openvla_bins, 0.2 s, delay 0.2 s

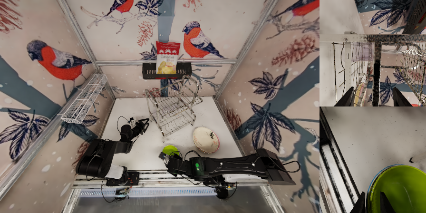R 44 347 616, -53 24 81, 45 -73 51, 19. L -93 120 750, 68 -49 55, 7 -69 -72, 55. Camera 797, -1 -64 -77

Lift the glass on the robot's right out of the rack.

130 99 122 133 127 141 58 128 135 115 124 113 114 174
